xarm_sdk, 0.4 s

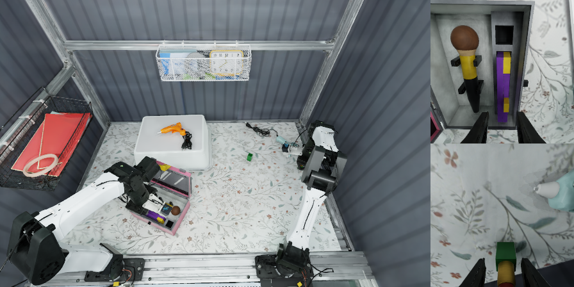R 419 -486 32, -2 1 -100, 88 -47 -2, 38. L 184 197 110, 0 -1 -100, -91 41 0, 30. Camera -133 -60 867, 64 0 -77, -2 -100 -1
right.set_servo_cartesian([419.3, -485.8, 31.6, -178.7, 0.2, 61.8])
right.set_gripper_position(361)
left.set_servo_cartesian([183.5, 197.0, 109.8, -179.7, -0.2, -114.4])
left.set_gripper_position(285)

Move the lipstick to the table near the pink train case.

right.set_servo_cartesian([420.1, -488.2, 23.1, -180.0, 0.7, 60.9])
right.set_gripper_position(355)
left.set_servo_cartesian([183.4, 197.1, 109.6, -179.7, -0.2, -114.5])
left.set_gripper_position(288)
